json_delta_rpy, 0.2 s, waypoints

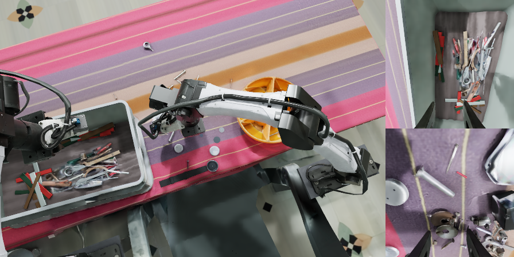R 285 -14 18, 0 1 -100, 100 -3 0, 42. L 307 310 217, 8 -16 -98, -100 4 -9, 33. Camera 56 60 908, 24 -9 -97, -34 -94 0

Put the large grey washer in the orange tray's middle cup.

{"right": {"position": {"x": -4.0, "y": -6.4, "z": -5.6}, "rotation": {"roll": -1.0, "pitch": 0.9, "yaw": 0.0}, "grip": 0.47}, "left": {"position": {"x": 0.0, "y": -0.1, "z": -0.2}, "grip": 0.35}}
